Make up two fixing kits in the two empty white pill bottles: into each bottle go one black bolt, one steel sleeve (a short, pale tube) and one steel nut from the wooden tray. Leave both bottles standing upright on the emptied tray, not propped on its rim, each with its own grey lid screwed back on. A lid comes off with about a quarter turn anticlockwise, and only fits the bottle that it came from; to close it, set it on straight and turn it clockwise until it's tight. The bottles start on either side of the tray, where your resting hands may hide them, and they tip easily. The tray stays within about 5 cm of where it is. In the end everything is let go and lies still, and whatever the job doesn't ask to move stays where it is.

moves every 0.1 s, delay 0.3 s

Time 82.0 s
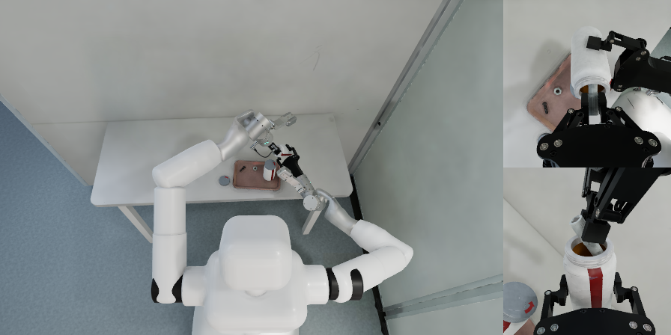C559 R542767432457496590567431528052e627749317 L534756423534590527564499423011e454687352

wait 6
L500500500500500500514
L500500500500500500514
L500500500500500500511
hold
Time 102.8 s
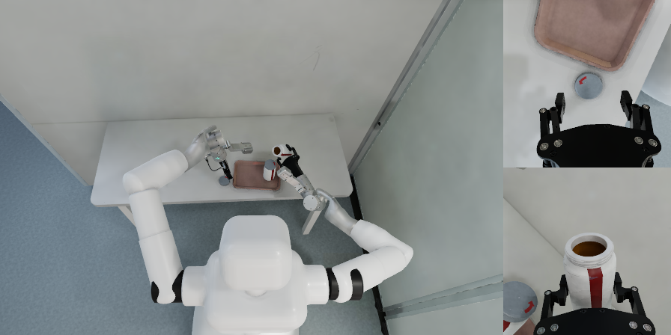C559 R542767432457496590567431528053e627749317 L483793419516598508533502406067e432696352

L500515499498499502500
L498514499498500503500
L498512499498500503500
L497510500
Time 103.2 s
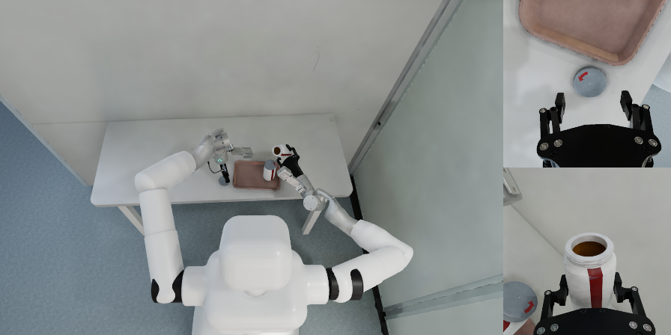C559 R542767432457496590567431528053e627749317 L480801419506600503534501406067e437702356

L498509500499500502500e500511502
L498508499e500512502
L501508498498500500500
L498508500499499501500
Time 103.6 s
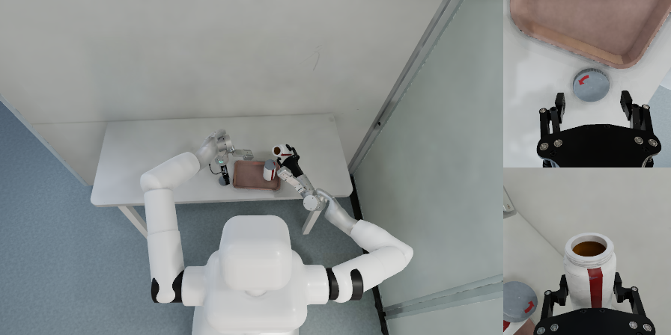C559 R542767432457496590567431528053e627749317 L478805419501600501534501406067e440706357

L499506500
L500503499
hold
hold
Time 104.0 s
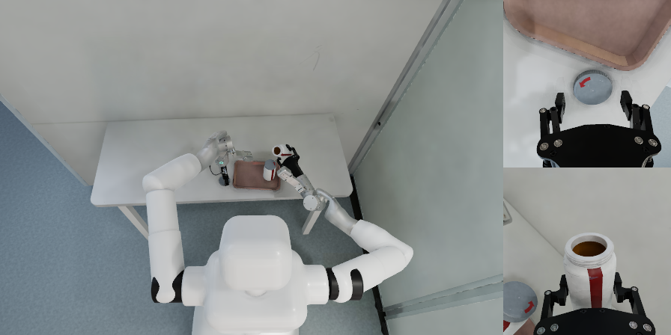C559 R542767432457496590567431528053e627749317 L478808419500600500535500406067e440708357

hold
L500505499
L500510499
L500512500
L501512500
L501507500
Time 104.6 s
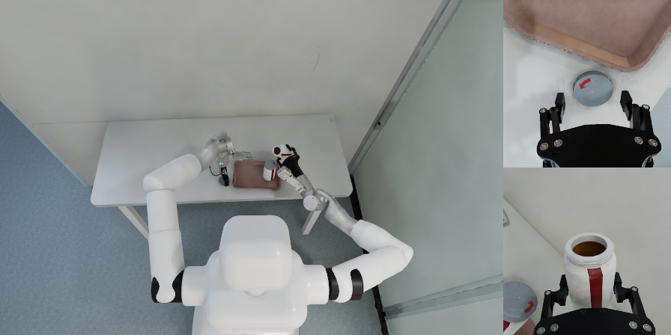C559 R542767432457496590567431528053e627749317 L478809419500600500535500406067e440709358

L501503499
L500500501500501500460
L500500500500501500460
L500501500500500500460
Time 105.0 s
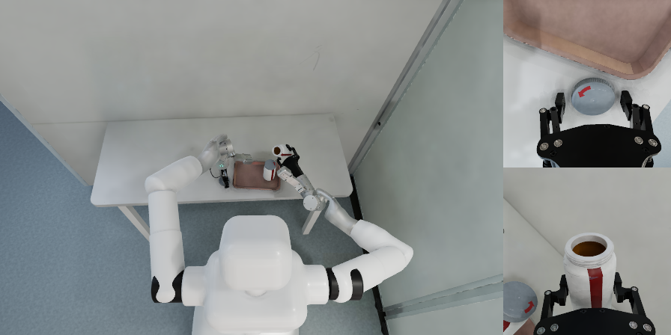C559 R542767432457496590567431528053e627749317 L478813419500600499535500406067e441712358

L499501500500500500460e497505500
L500501500500500500460e497506500
L500501500500500500460
L501487500
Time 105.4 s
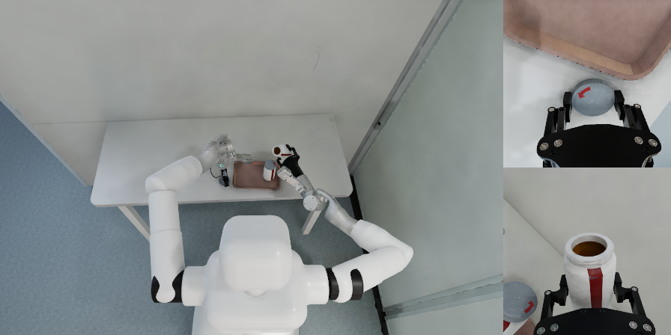C559 R542767432457496590567431528053e627749317 L478813419500600500534500406050e441712358

L502473500
L508459502505501493490
L513454502508501486490
L516451501509501483490
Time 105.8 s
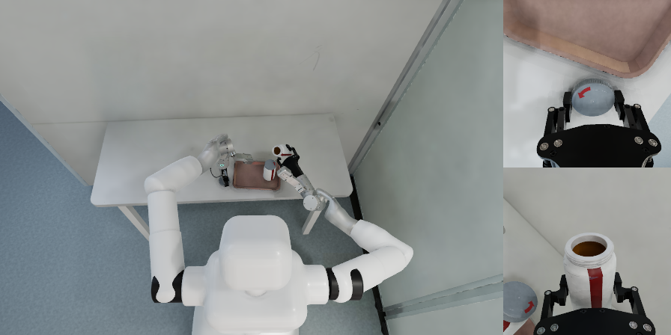C559 R542767432457496590567431528053e627749317 L479810418500600499534499406050e439711357

L519450501510502483490
L524453500509501484490
L528456501508499484490
L527465501504493486490
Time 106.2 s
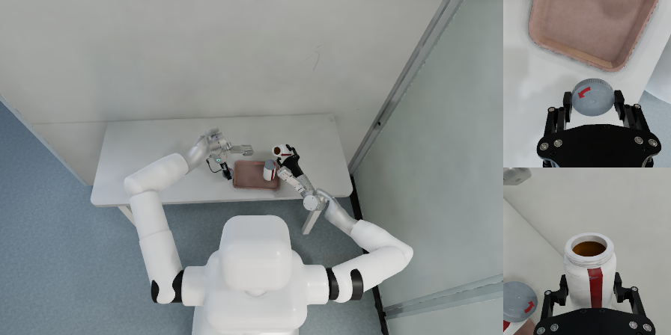C559 R542767432457496590567431528053e627749317 L484793419518598509533503406050e427704353

L524472501501487488490
L525477500499485489490
L527478499499486489490
L529478499499486489490
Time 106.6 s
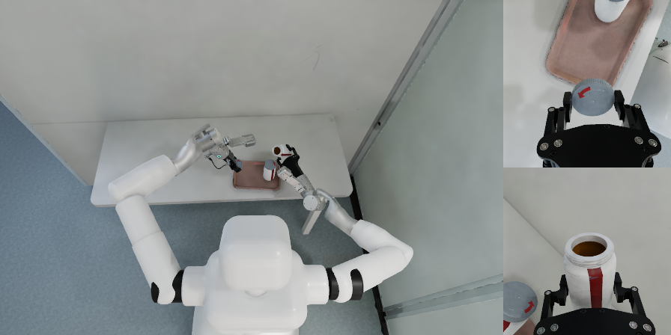C559 R542767432457496590567431528053e627749317 L495777420536591520541504409050e418703348

L530478499499486489490
L531478499500486489490e504500502
L533478499499486489490e506493502
L530478501500486490490
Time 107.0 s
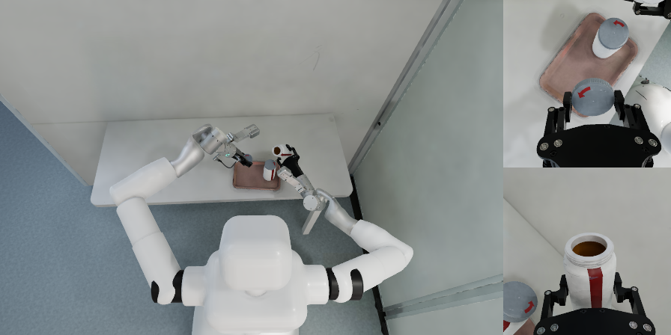C559 R542767432457496590567431528053e627749317 L506767420545585528561494421050e417708349

L531478500500486489490
L531478499500487489490
L531479499500487490490
L523490501500492494490
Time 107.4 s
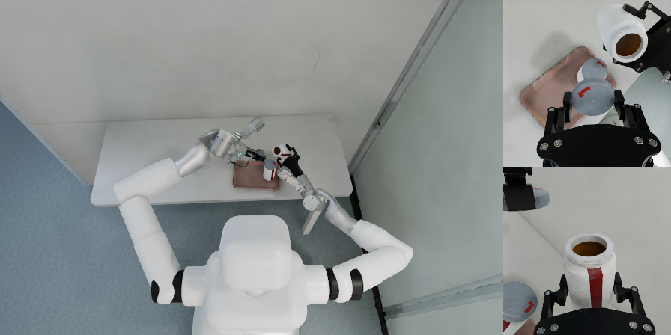C559 R542767432457496590567431528053e627749317 L520758421551576539576480438050e420708351

L516499502500497497490e510513506
L509503504e508517506
L509503503499499498490
L508503503
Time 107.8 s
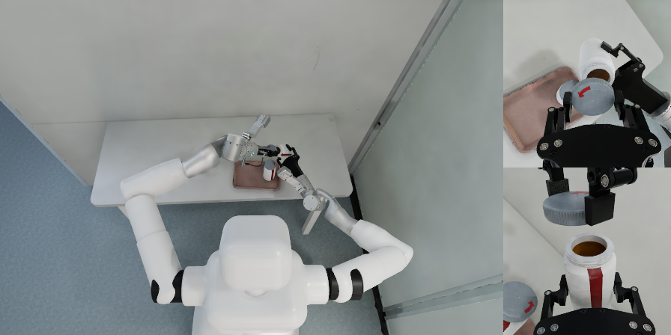C559 R542767432457496590567431528053e627749317 L529753421553572546582473449050e424709353

L506502503500498499490
L506501503
L506502502e506514503
L504501502e504514502
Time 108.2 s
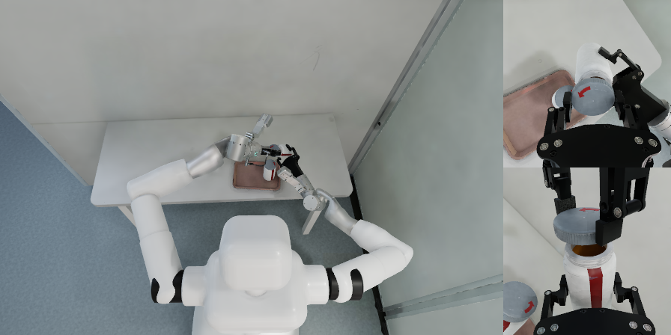C559 R542767432457496590567431528053e627749317 L531754422553571546582471450050e427713354

L503501500
hold
hold
hold
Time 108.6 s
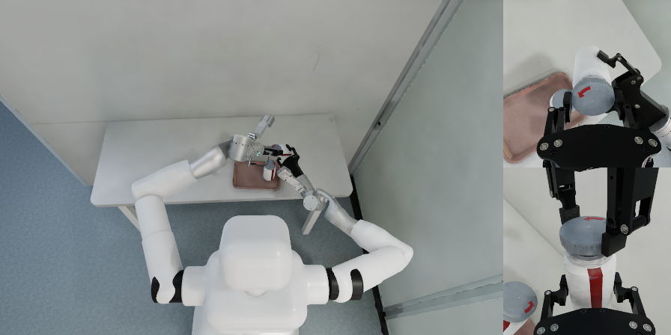C559 R542767432457496590567431528053e627749317 L533755423553571546582471451050e429716355

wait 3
L502502502
L504505503
L504506502
L504506502e504511501
L504507503e505513501
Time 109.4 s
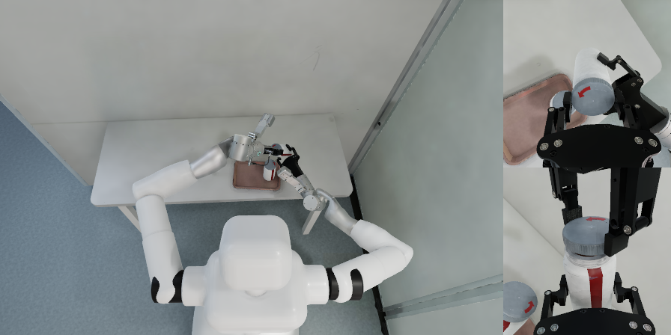C559 R542767432457496590567431528053e627749317 L534755424553571547582471451050e429717355

R498499499 L504507503
R496499499 L502504503
hold
L500500501510512508490
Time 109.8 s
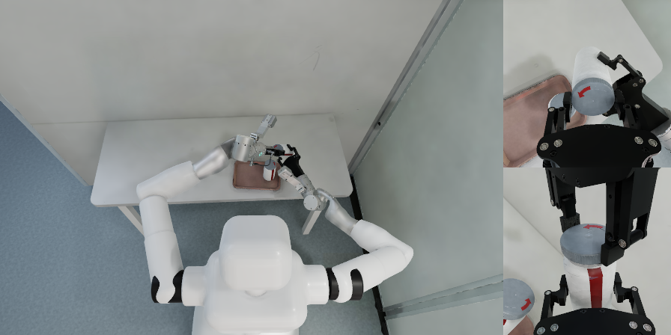C559 R543768432458496591567431528053e627749317 L535758425553571546582471451050e431720356

L500499501520526517490
R497499498 L498499500523530520490
R497499498 L498499500523530521490
R498500498 L498499500523530521490
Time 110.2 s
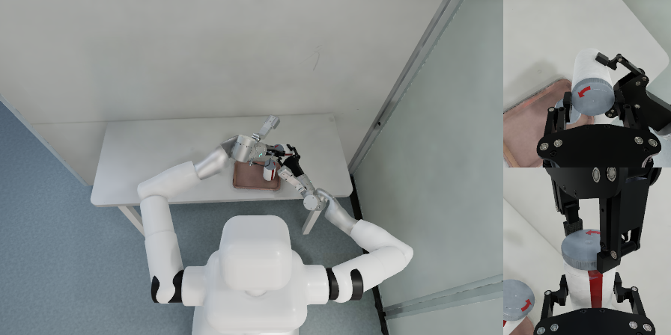C559 R543768433458496591567431528053e627749317 L536758425553571547576484438050e432719356

R498499499 L498499500523530521490
R498500499 L498499500523530521490
R498500499 L498499501524530522490
L498499501524530522490
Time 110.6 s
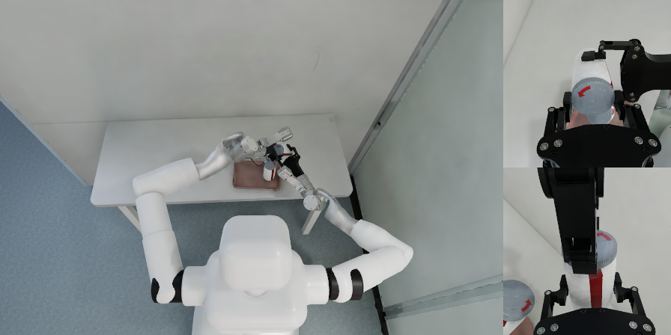C559 R543768433458496591567431528053e627749317 L536758425554571546539528412050e431709355

R498500499 L498498500524530522490
L498498500514517513490e502489497
L498499500503504504490e499500500
hold
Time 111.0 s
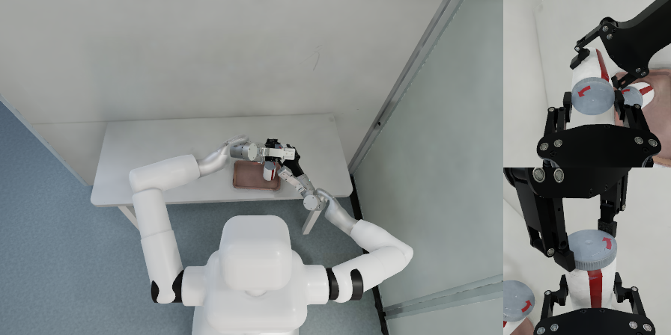C559 R543767433458495591567431528053e627749317 L535758425553571547486562423050e433697353

hold
hold
L501499500500500499518
L501499500500500499518
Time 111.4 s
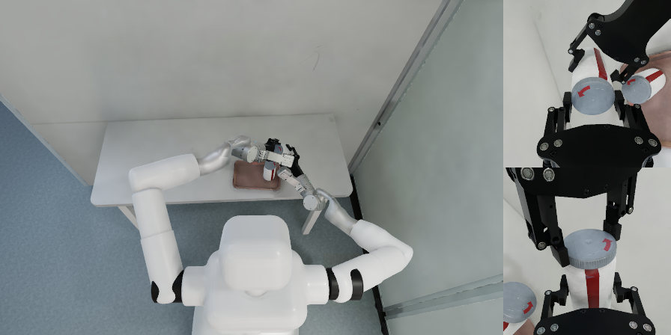C559 R542767432457495590567431528052e627749317 L535758425552571547474566429050e434694352

L501499499500501500515
R503500501
R502500501 L490491493
R502500501 L481480487
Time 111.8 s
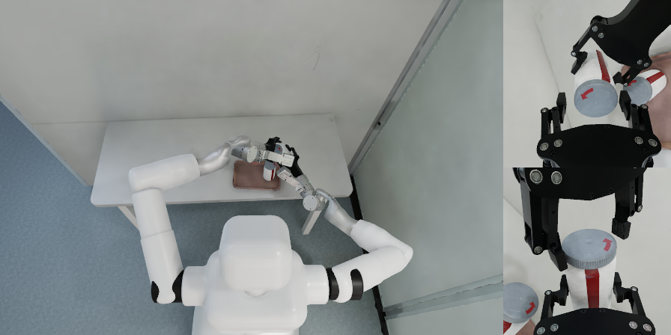C559 R542767432457496590567431528052e627749317 L535758425552571547475566429065e433694352

R494500500498502503490 L471482489
R485499499496503506490 L466490493
R479497497495503508490 L462496494
R488498498497502505490 L475498497
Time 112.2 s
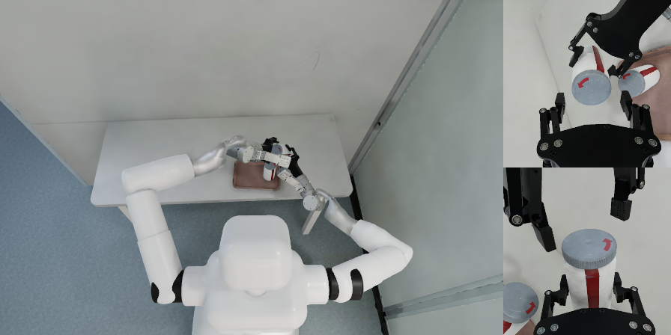C559 R541768432458496590567432528052e626750317 L531754422553571547474566429067e428692350

R485498498497502506490 L475499497
R479498498495504508490 L468500495
R471497496494504510490 L461500496e470508482
R482497498496503507490 L475500498e480508488
